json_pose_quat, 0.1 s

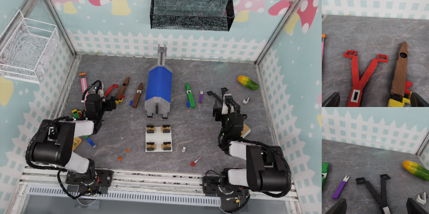R 359 -299 133, 98 -2 -20, 1 -98 18, 74. L 385 292 87, 90 4 -44, 5 -100 1, 84. Camera -145 -12 944, 49 2 -87, 6 -100 1
{"right": {"position": [0.359, -0.299, 0.133], "rotation": [0.064, 0.771, 0.061, 0.630], "gripper": 0.074}, "left": {"position": [0.385, 0.292, 0.087], "rotation": [0.007, -0.849, -0.022, -0.527], "gripper": 0.084}}

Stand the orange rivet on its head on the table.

{"right": {"position": [0.320, -0.248, 0.121], "rotation": [0.008, 0.837, 0.127, 0.532], "gripper": 0.033}, "left": {"position": [0.331, 0.251, 0.078], "rotation": [-0.011, -0.920, 0.055, -0.389], "gripper": 0.053}}
